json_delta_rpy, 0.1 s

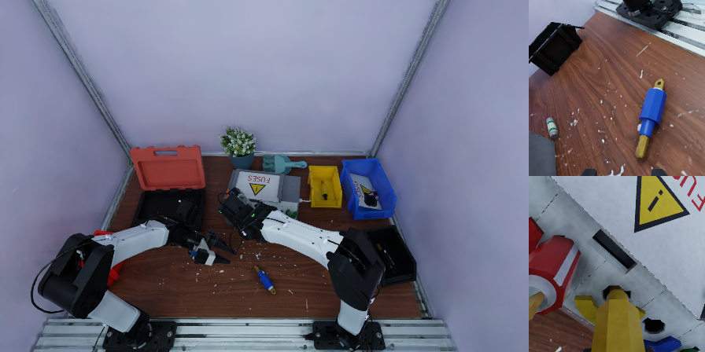R 327 -43 153, 70 -11 -71, 38 -78 50, 26. L 191 50 124, -27 -90 -34, -73 42 -54, 31. Camera -117 -69 877, 64 1 -77, 0 -100 -1

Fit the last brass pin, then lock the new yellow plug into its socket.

{"right": {"position": {"x": 0.4, "y": 0.1, "z": -0.5}, "grip": 0.16}, "left": {"grip": 0.35}}
